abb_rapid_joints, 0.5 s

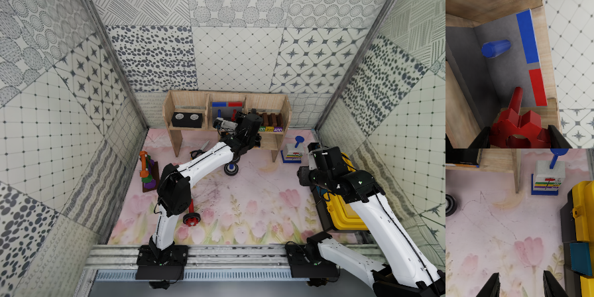R joints 19 54 69 -67 12 15, 238 -255 275, 61 0 -79, 1 -100 1, 42. L joints -47 116 109 -14 -53 -91, 487 -1 330, 96 13 -23, 26 -23 94, 54. Camera -122 72 881, 62 -1 -78, 0 -100 1
T_ROB_R: MoveAbsJ [19.4,54.5,68.6,-67.3,12.1,15.3], vmax, fine, tool0;
T_ROB_R: g_MoveTo 42.5;
T_ROB_L: MoveAbsJ [-46.5,115.7,109.3,-14.3,-52.6,-90.9], vmax, fine, tool0;
T_ROB_L: g_MoveTo 54.5;

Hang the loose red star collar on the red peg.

T_ROB_R: g_MoveTo 43.1;
T_ROB_L: MoveAbsJ [-46.3,116.4,109.4,-16.0,-53.5,-91.8], vmax, fine, tool0;
T_ROB_L: g_MoveTo 14.0;
